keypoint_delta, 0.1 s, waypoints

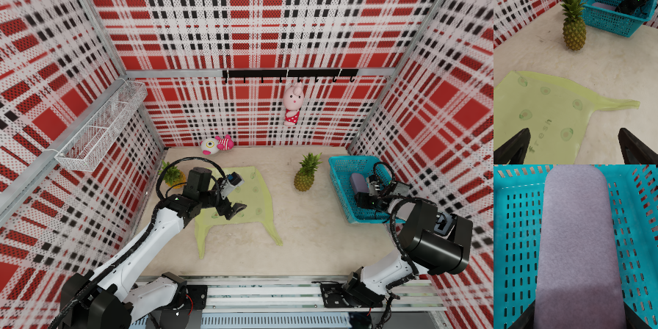R 546 761 429, 6 76 65, 100 0 -10, 60. L -38 590 338, 72 57 39, 48 -1 -88, 92. Camera 795, -1 77 64, 100 1 0

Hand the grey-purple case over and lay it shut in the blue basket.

R499517499538502494458502502 L500500500503500497499499505
